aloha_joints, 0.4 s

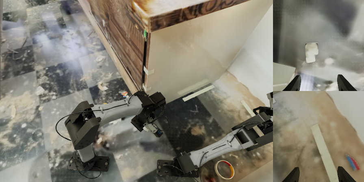R joints -68 139 128 -62 -36 -62, 295 -674 96, 63 1 -78, 0 -100 -2, 62. L joints -54 100 76 -64 -1 78, 189 -41 87, 3 -1 -100, -74 67 -3, 59. Camera -116 -29 857, 55 4 -83, 6 -100 0
[-0.950, 1.752, 1.327, -1.120, -0.012, 1.355, 0.64, -1.178, 2.431, 2.237, -1.088, -0.623, -1.076, 0.67]

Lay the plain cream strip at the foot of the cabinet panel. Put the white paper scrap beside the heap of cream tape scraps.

[-0.959, 1.858, 1.436, -1.157, -0.004, 1.450, 0.65, -1.223, 2.557, 2.402, -1.155, -0.674, -1.242, 0.68]
